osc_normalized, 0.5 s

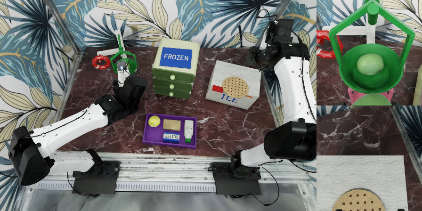R 388 -369 287, 60 -19 -77, -30 -95 -1, 50. L 322 163 258, 91 23 -34, 24 -97 0, 41. Camera -127 11 844, 48 3 -88, 1 -100 -2

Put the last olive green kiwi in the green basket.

[0.000, 0.000, 0.000, 0.000, 0.000, 0.000, -0.13, 0.263, 0.088, -0.047, 0.002, -0.001, 0.038, 0.14]
